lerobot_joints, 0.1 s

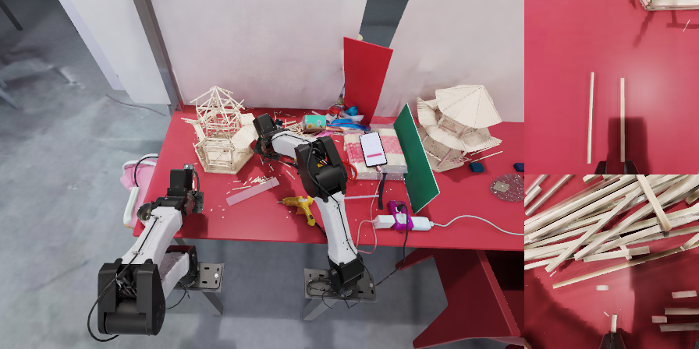R joints 30 131 95 -24 11 44, 494 12 14, 53 8 -85, -24 -94 -23, 2. L joints 2 51 22 -27 -8 3, 234 263 57, 55 16 -82, 7 -99 -15, 14. Camera -196 -3 849, 57 3 -82, 6 -100 0
{"right_j1.pos": 29.5, "right_j2.pos": 130.8, "right_j3.pos": 95.4, "right_j4.pos": -24.1, "right_j5.pos": 11.1, "right_j6.pos": 43.8, "right_grip.pos": 2, "left_j1.pos": 2.2, "left_j2.pos": 50.9, "left_j3.pos": 22.2, "left_j4.pos": -26.7, "left_j5.pos": -7.9, "left_j6.pos": 3.2, "left_grip.pos": 14}

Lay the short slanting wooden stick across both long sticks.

{"right_j1.pos": 28.4, "right_j2.pos": 126.9, "right_j3.pos": 91.8, "right_j4.pos": -21.9, "right_j5.pos": 7.2, "right_j6.pos": 44.2, "right_grip.pos": 0, "left_j1.pos": 2.3, "left_j2.pos": 50.4, "left_j3.pos": 23.1, "left_j4.pos": -28.1, "left_j5.pos": -7.5, "left_j6.pos": 3.1, "left_grip.pos": 16}
